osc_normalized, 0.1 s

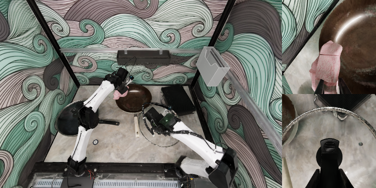R 230 -192 194, 55 -17 -82, -46 -88 -13, 31. L 515 86 200, 54 1 -84, -61 -67 -41, 22. Camera -128 -71 880, 65 1 -76, 1 -100 -1

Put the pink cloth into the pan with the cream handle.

[-0.010, 0.007, -0.041, 0.002, 0.001, -0.006, 1.00, 0.011, -0.033, -0.065, 0.005, 0.008, -0.001, 1.00]
